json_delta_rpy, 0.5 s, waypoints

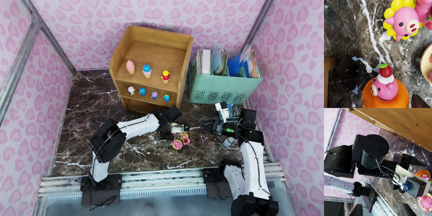R 191 -192 238, 40 88 -26, 34 -41 -85, 42. L 240 -55 44, 14 -24 -96, -98 10 -16, 66. Camera -110 2 972, 47 -2 -88, -6 -100 -1

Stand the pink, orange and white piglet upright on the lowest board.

{"left": {"position": {"x": -2.4, "y": -2.5, "z": -11.5}, "rotation": {"roll": -0.4, "pitch": 0.6, "yaw": 0.0}, "grip": 0.71}}
